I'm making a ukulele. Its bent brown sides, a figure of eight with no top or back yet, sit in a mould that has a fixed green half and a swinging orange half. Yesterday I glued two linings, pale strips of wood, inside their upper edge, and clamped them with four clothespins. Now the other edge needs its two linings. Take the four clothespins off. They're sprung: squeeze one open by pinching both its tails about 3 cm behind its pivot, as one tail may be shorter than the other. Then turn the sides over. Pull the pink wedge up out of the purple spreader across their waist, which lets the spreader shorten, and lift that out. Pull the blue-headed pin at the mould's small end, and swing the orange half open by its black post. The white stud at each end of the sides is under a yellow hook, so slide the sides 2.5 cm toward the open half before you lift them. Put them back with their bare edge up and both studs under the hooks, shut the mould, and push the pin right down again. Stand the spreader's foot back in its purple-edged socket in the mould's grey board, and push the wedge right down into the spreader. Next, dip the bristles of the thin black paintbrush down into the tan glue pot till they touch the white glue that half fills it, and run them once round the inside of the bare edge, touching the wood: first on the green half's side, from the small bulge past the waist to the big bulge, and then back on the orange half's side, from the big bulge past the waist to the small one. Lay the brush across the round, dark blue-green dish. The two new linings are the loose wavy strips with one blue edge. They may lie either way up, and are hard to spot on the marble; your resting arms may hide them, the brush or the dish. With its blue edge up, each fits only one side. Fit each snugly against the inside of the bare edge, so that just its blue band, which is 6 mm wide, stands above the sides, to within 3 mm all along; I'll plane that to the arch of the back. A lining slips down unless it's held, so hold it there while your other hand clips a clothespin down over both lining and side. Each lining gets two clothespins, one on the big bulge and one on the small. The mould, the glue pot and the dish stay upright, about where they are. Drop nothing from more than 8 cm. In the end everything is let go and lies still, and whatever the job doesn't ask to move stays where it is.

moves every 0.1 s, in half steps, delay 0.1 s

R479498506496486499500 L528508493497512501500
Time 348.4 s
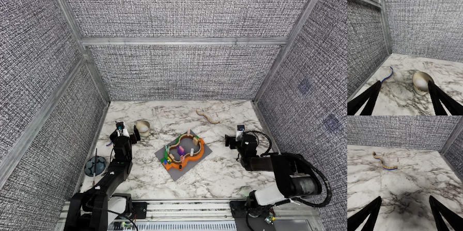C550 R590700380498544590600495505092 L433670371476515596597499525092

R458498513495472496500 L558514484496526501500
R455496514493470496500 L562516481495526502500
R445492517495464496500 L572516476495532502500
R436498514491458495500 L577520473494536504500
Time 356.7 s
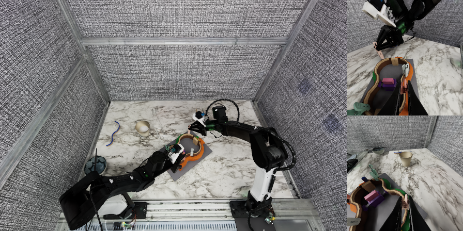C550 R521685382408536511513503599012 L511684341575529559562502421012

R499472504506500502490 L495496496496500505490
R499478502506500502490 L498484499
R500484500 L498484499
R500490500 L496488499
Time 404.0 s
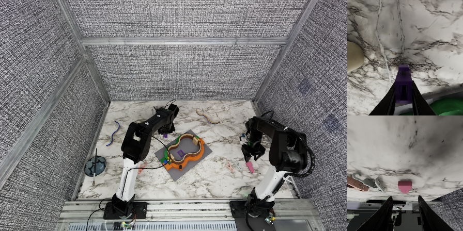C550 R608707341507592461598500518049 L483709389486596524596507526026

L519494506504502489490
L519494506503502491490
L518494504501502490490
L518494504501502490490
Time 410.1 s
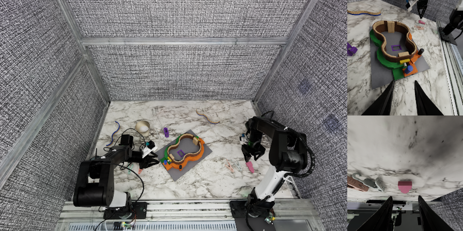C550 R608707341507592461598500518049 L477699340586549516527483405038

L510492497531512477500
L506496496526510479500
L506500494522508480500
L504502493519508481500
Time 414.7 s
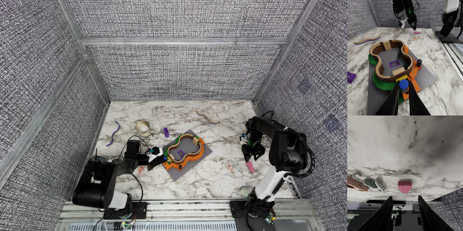C550 R608707341507592461598500518049 L488695342592532521521505402016

L501488492492502499490
L501498492490502499490
L500496494494502498490
L501494496
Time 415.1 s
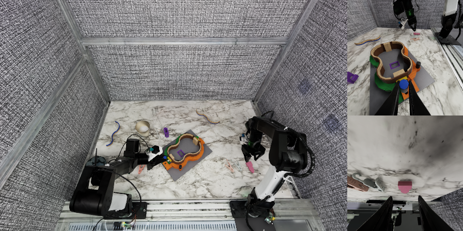C550 R608707341507592461598500518049 L488695341592533521521503402016

L501492498
L502492501
L503492499
L501494498
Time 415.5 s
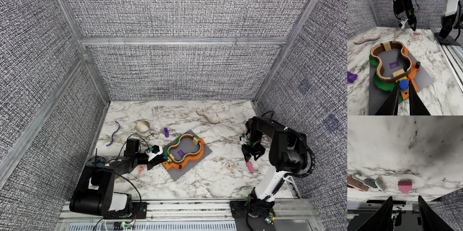C550 R608707341507592461598500518049 L488694341592534520521502402016

L501496496
L501496496
L501496498
hold
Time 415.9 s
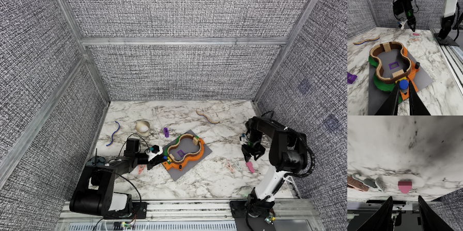C550 R608707341507592461598500518049 L488694341592533519520501402016

hold
hold
hold
R473492505505496498500 L491496508494494504490
R446482511512490496500 L482494515486486510490
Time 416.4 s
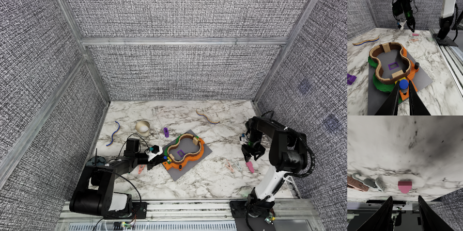C550 R607707341508592461598500519049 L488693340593533519519501402016

R423474516517486493500 L474492521480480514490
R444476510516492495500 L475502517482482515490
R446480505516496495500 L470514513475480517490
R442486503516498495500 L466522512471478517490
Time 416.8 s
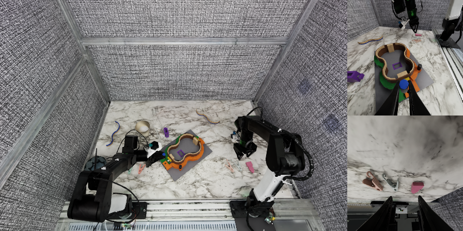C550 R596703344513595470596496528049 L486690343590537522524498403016

R427486504518494496500 L461518516469474521490
R442490503516496497500 L468514512477478518490
R444490504517498500487 L466514512475478517490
R440490503519498500487 L463518510473478518490
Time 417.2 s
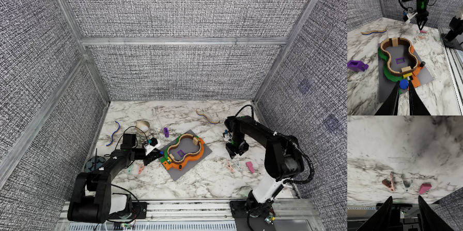C550 R585701345516596478594492534044 L482690345586545526533491406016

R425488504521496501492 L457516515469474521490
R442492501516496501500 L467516510475480517490
R444492502516498501500 L466522507473478518490
R439490505518500504500 L460524505470478519490
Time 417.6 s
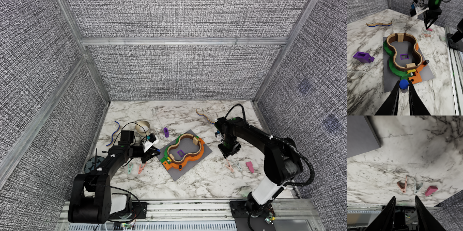C550 R574700344517598486592490538036 L478689347580553528541486410016

R420486504521496505500 L454520510469474521490
R437486506520496505500 L463518509475480517490
R437484510521498507500 L463524504473478518490
R431482510524498510500 L460528501468478519490
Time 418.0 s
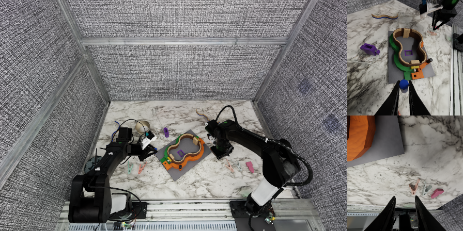C550 R564700342516598492589488543036 L473689349574560530549482415016

R415480509525496513500 L452524505467474522490
R431480510521496512500 L461522503473480518490
R432480513521498513500 L460524501471478517490
R427482509521500513500 L456526498468478519490
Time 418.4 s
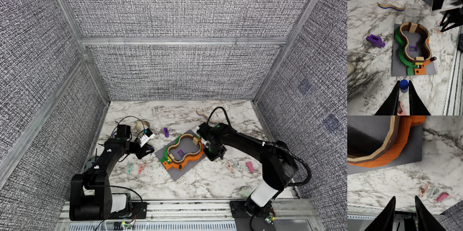C550 R553698341513599500587489547036 L469689350567568529557478421016

R413480502522496516500 L449524501467474522490
R429484503519496513500 L460522501473480518490
R431486504518498515500 L457524496472480520490
R427486503518498517500 L454526493468478521490
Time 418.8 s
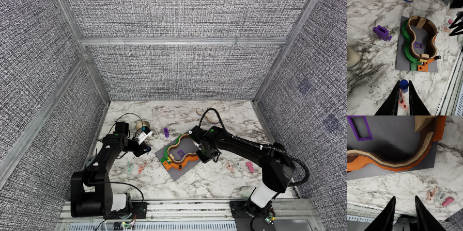C550 R542697338508599507585490551036 L464689351560575528564475428016

R410484497519496519500 L447524494467476522490
R425486502516496516500 L457522496473480518490
R426490500516498516500 L456524491472480520490
R425496497513498517500 L453524488468480521490
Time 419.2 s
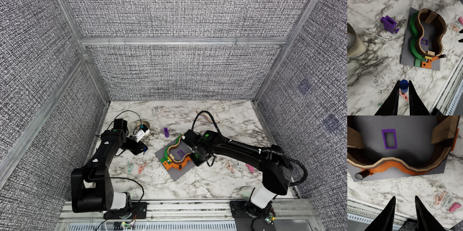C550 R531695335500599512583493555036 L459689352553581525571474435016

R411498488513494517500 L446522492466478524490
R428498494512496515500 L454522493472480520490
R426500494511496517500 L454524486470480519490
R421502490510496520500 L451524483468480521490
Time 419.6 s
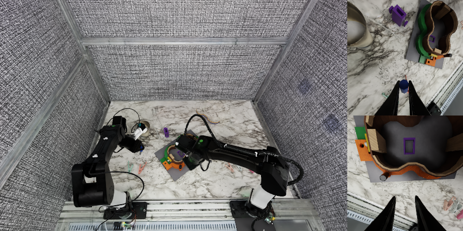C550 R522695330494599515580496559036 L454689352545587521578474443016

R408504483511494523500 L443524487466478524490
R423502490508496520500 L454522486472482520490
R448498503507500515500 L445524481466480524490
R468496514505504510500 L436526478461476529490
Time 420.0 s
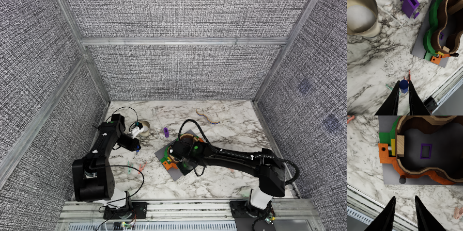C550 R513696326487598517578499563036 L449689352537592515583475451016

R479496518506506508500 L422530480454472535490
R481498519506504508500 L416532473451472538490
R483500518504504506500 L412538466448472539490
R487500514504504506500 L410540461448472539490
